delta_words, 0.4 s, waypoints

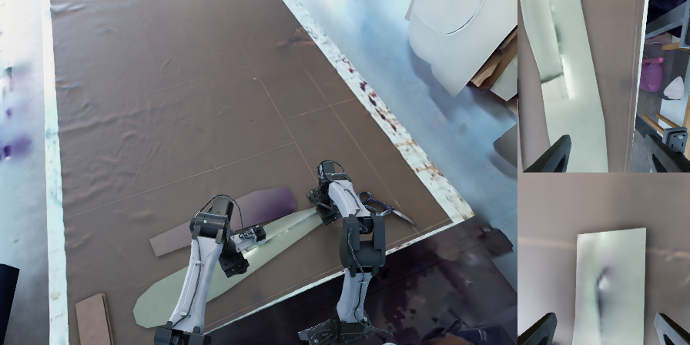R 234 1034 428, 0 100 3, 45 3 -89, 91. L -61 875 208, 30 95 -9, 41 -21 -89, 71. Camera 1063, 0 86 50, 100 0 0

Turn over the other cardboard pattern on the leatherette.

R left 1 down 17 near 7 tipnear 3 ccw 2 open 1 L left 1 near 3 tipaway 0 close 1
